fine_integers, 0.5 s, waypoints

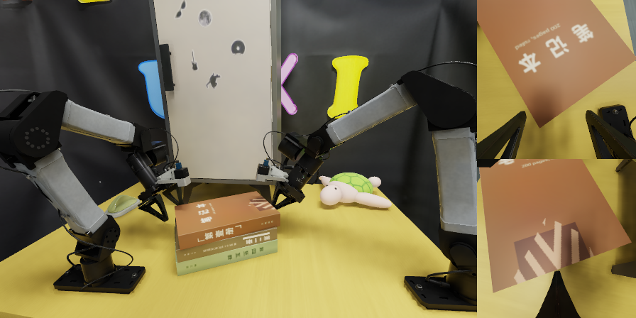R 206 -29 97, -7 61 -79, 100 9 -2, 0. L 155 268 111, -11 -52 -84, -99 14 4, 86. Camera -411 -2 414, 96 12 -26, 11 -99 -5
20560,-2901,9735,-17475,-19013,-5719,0,15530,26832,11134,17481,-19919,4610,8594

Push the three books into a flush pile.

20298,-2479,10186,-17382,-19081,-5898,0,17048,26921,15212,18006,-20219,5183,8716
